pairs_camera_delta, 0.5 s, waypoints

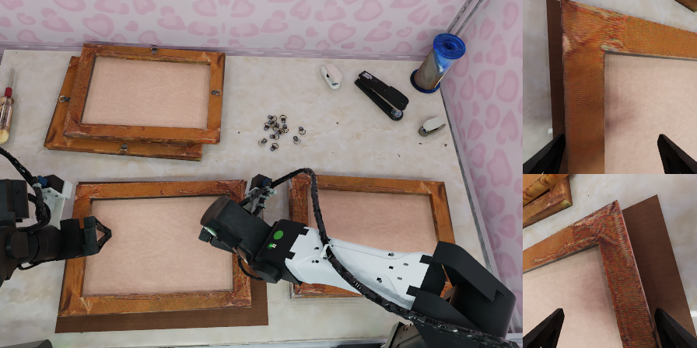R -61 104 826, -33 -8 94, 87 36 34, 90. L -333 121 798, 27 7 96, 95 -19 -26, 91. Camera 863, 9 -43 -90

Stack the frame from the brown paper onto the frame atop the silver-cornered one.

R: position x=+8 y=-52 z=-90 rotation rx=+2.8 ry=-7.0 rz=+2.0 grip=-1 | L: position x=+101 y=-48 z=-71 rotation rx=+4.2 ry=+11.1 rz=+1.9 grip=-1
